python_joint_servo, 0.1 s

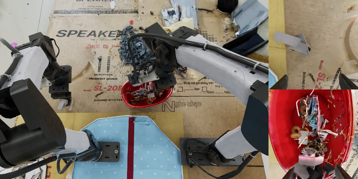R joints 36 97 71 -60 -7 -69, 242 -17 115, -2 15 -99, 96 27 2, 55. L joints 23 89 56 -58 -3 -75, 226 326 94, -2 6 -100, 99 15 -2, 74. Camera -10 34 716, 35 5 -94, 2 -100 -5
right.servo_j([0.624, 1.693, 1.234, -1.043, -0.125, -1.207])
right.gripper.move(0.055)
left.servo_j([0.404, 1.545, 0.977, -1.012, -0.053, -1.310])
left.gripper.move(0.074)

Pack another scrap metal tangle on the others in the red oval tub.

right.servo_j([0.621, 1.718, 1.167, -0.985, -0.120, -1.184])
right.gripper.move(0.014)
left.servo_j([0.561, 1.489, 0.920, -1.002, -0.051, -1.302])
left.gripper.move(0.075)
